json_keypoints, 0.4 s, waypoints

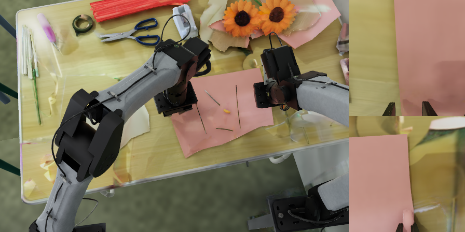R 324 -266 15, 38 -6 -92, 0 -100 7, 8. L 301 -1 28, -8 5 -100, 17 -98 -6, 29. Camera -25 22 852, 36 -3 -93, -13 -99 -2
{"right": {"points": [277.8, -258.6, 125.6, 323.7, -251.9, 14.0, 323.6, -280.3, 15.9]}, "left": {"points": [311.0, -6.9, 147.6, 304.8, -24.9, 26.7, 296.8, 22.9, 29.7]}}

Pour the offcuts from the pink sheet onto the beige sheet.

{"right": {"points": [275.2, -255.6, 161.6, 321.5, -250.4, 50.4, 321.4, -274.8, 51.9]}, "left": {"points": [311.1, -6.8, 147.7, 305.0, -24.8, 26.8, 296.9, 22.8, 29.8]}}
